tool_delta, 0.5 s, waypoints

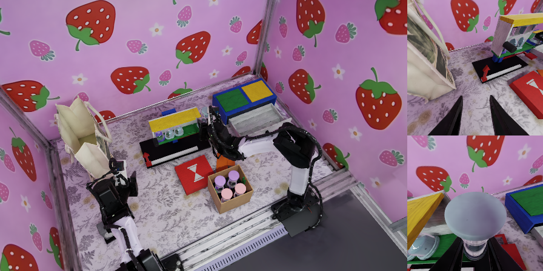R -6 936 700, -41 27 87, 90 26 35, 35. L -293 934 447, 0 42 91, 100 0 0, 45. Camera 1096, 0 83 56, 100 1 0

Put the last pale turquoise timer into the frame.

R507496498501500501489 L500501500500500500501
